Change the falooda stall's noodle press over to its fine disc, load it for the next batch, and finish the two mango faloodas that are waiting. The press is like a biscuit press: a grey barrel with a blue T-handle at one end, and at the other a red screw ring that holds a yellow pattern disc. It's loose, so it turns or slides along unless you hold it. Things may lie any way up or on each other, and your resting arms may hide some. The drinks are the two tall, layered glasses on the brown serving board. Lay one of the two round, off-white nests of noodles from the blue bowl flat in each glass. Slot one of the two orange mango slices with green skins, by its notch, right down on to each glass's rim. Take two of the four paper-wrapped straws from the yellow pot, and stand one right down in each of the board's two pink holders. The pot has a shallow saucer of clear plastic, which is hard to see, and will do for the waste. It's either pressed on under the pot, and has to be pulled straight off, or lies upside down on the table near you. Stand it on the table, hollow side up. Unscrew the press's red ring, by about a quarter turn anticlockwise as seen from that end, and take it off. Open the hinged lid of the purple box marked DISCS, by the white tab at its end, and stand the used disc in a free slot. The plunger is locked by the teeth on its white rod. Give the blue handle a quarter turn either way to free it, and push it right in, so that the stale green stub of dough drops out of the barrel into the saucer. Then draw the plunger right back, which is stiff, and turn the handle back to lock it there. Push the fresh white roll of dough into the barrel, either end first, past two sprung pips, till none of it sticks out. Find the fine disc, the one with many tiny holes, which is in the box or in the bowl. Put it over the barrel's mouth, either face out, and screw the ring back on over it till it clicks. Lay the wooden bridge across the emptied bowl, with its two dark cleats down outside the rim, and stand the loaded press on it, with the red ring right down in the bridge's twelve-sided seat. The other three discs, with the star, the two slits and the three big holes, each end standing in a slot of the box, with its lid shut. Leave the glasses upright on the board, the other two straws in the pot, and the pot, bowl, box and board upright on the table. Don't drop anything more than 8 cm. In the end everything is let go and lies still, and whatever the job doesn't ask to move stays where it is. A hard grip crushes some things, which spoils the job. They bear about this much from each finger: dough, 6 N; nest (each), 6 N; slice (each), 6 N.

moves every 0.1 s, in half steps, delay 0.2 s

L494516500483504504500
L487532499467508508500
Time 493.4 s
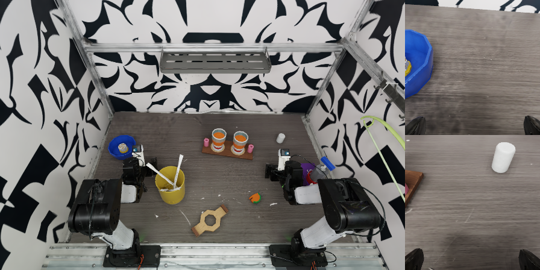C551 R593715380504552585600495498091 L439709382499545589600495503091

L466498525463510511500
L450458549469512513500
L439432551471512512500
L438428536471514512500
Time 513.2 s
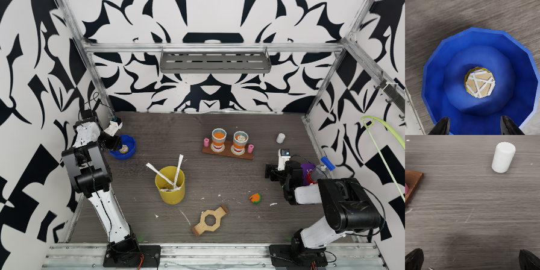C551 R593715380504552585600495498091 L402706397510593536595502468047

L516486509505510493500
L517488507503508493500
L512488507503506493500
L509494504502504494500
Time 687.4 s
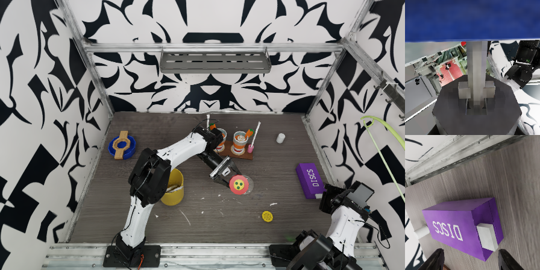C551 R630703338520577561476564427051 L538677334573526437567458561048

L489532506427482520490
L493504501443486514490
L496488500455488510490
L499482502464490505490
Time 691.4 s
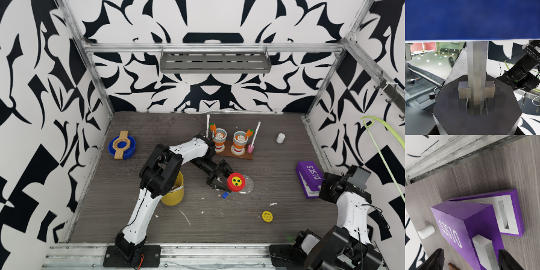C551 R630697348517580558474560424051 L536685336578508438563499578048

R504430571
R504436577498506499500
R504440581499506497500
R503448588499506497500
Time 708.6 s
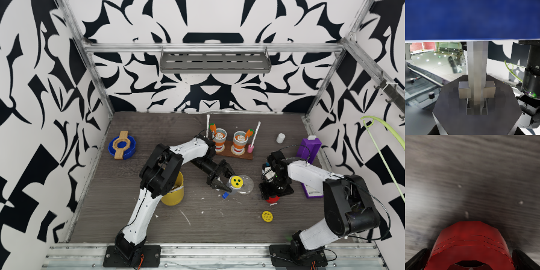C551 R581723343500600500598500522077 L536685336578507438562499578048

R504478480490500498500
R510454485491494494500
R516432493497488490500
R497404514509462484500
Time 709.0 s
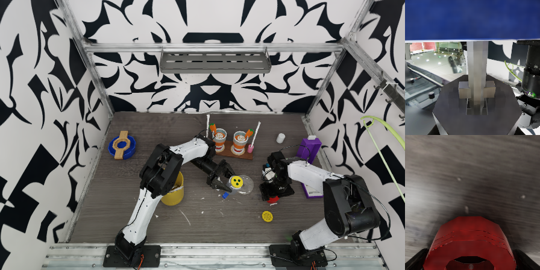C551 R582722341501600496598500522077 L536685336578507438562499578048

R479388520514436476500
R464376520516418470500
R461372512515412467500
R470368501517412464500
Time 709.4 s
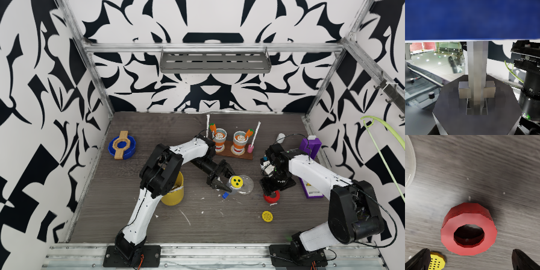C551 R579709345509600504592491539077 L536685336578507438562499578048

R473364493518412460500
R474358485521412459500
R475354481524414458500
R476358480526416457500
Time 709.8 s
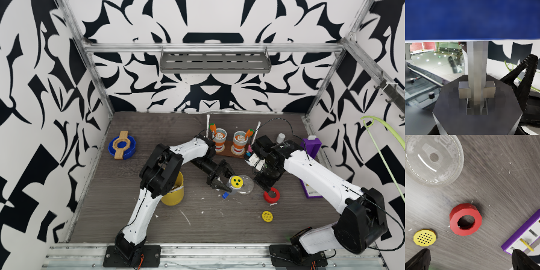C551 R570690347517596522563472572077 L536685336578507438562499578048

R477366478526416457500
R477390478526418452500
R474410479526420450500
R471440482524422447496
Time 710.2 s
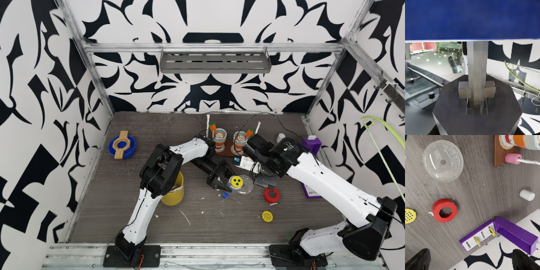C551 R562669345518588544520453586077 L536685336578507438562499578048

R467458487524424445495
R461478489523426442491
R460496488524428441493
R456506487525430439490
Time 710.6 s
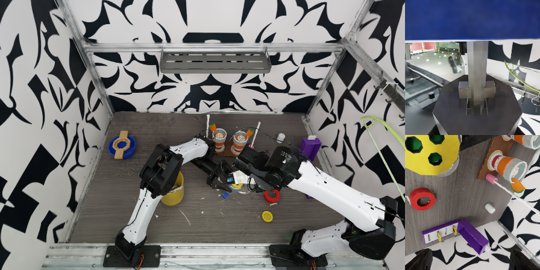C551 R555662341517578560472446579072 L536685336578507438562499578048

R450506486527430438493
R447504483530430441491
R445506480533432440494
R450510475531438444495
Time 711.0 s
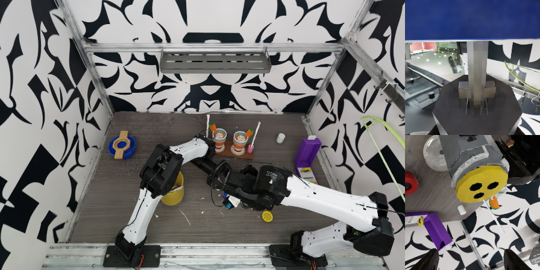C551 R547666336514568572430455556060 L536685336578507438562499578048

R454506471531442450500
R465504475525454458500
R474504479522464468500
R487496490516478481500
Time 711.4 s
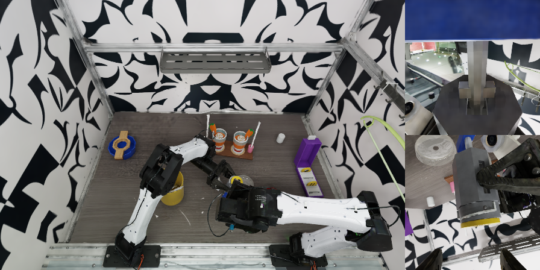C551 R540670330504556583407472523055 L536685336578507438562499578048

R494492498512488487500
R497486503509494493500
R499486502508496497500
R499488502506498496500
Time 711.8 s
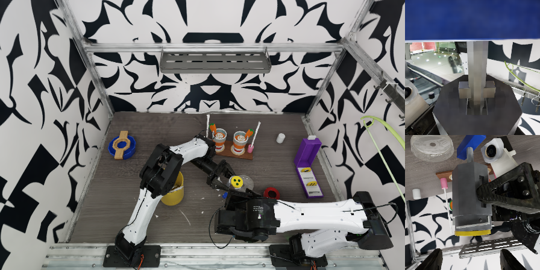C551 R537672328500552586403480511055 L536685336578507438562499578048

R499488502506498496500
R499490502505498498500
R500492500
R500494500
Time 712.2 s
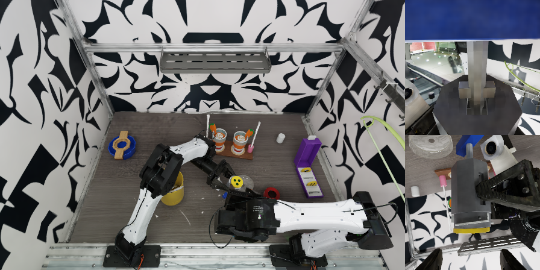C551 R537671329499550587402481510055 L536685336578507438562499578048

R500496500
hold
hold
R496500509503496499500
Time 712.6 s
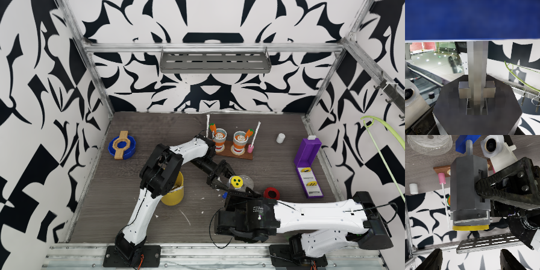C551 R537670329499549587402482509055 L536685336578507438562499578048

R492500520505492498500
R498506527505494498500
R505512530505496498500
R504514527
R501512524
